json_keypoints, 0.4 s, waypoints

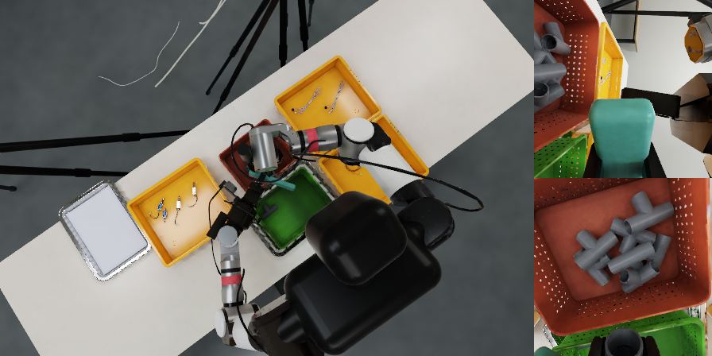R 394 -21 176, -1 -4 -100, -18 -98 4, 23. L 352 29 175, 57 -80 -18, 10 -15 98, 28. Camera 244 81 1271, 9 -6 -99, -58 -81 0
{"right": {"points": [394.8, -16.0, 296.3, 397.7, 0.0, 175.5, 389.9, -42.0, 177.3]}, "left": {"points": [283.8, 125.2, 196.9, 354.5, 25.4, 198.9, 349.5, 32.4, 151.8]}}

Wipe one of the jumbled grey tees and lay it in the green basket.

{"right": {"points": [393.9, -15.1, 296.4, 394.3, -9.8, 176.1, 390.7, -29.4, 176.9]}, "left": {"points": [282.8, 132.9, 198.9, 352.6, 35.5, 187.6, 350.6, 38.4, 167.9]}}
